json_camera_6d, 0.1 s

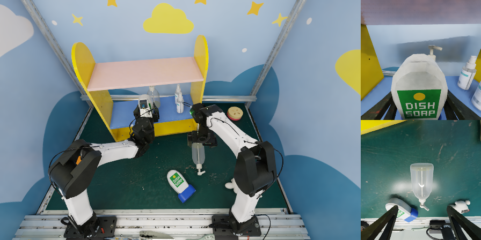R 103 130 752, -2 63 78, 100 3 0, 92. L -172 -73 755, -18 -82 55, 98 -13 12, 71. Camera 800, 2 -63 -78
{"right": {"position": [0.103, 0.130, 0.752], "rotation": [0.020, -0.777, 0.629, 1.000, 0.028, 0.003], "gripper": 0.092}, "left": {"position": [-0.172, -0.073, 0.755], "rotation": [0.031, -0.565, -0.825, 0.984, -0.127, 0.124], "gripper": 0.071}}

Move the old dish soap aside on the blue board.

{"right": {"position": [0.103, 0.132, 0.754], "rotation": [0.020, -0.774, 0.633, 1.000, 0.023, -0.003], "gripper": 0.092}, "left": {"position": [-0.172, -0.073, 0.759], "rotation": [0.032, -0.567, -0.823, 0.984, -0.127, 0.126], "gripper": 0.030}}
